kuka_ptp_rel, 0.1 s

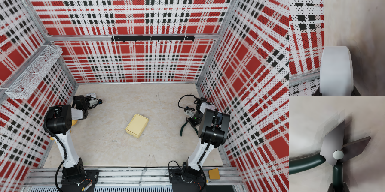R joints -20 109 70 -51 0 -46, 311 -418 16, -1 0 -100, 44 -90 -1, 11. L joints 9 122 60 38 2 90, 540 383 48, 90 10 -42, -41 -5 -91, 33. Camera -120 -68 875, 64 0 -77, -1 -100 -1

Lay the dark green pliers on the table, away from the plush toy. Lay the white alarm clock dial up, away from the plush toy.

R: GRIP(0.0)
L: PTP_REL {A1 -0.02, A2 1.31, A3 -0.21, A4 0.98, A5 0.03, A6 -0.14}
L: GRIP(0.0)
